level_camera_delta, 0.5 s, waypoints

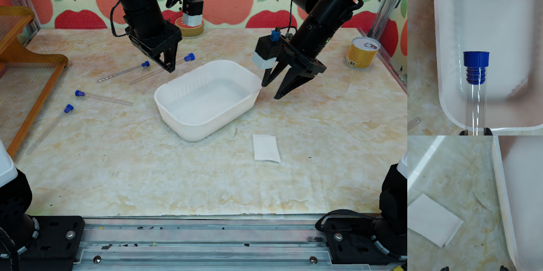R 143 364 469, -47 87 -16, -51 -12 85, 38. L -74 336 508, 23 96 15, 64 -3 -77, 13. Camera 483, 0 74 68, 100 0 0

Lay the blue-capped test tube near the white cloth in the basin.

R556496471491520493501 L571523520501497503487
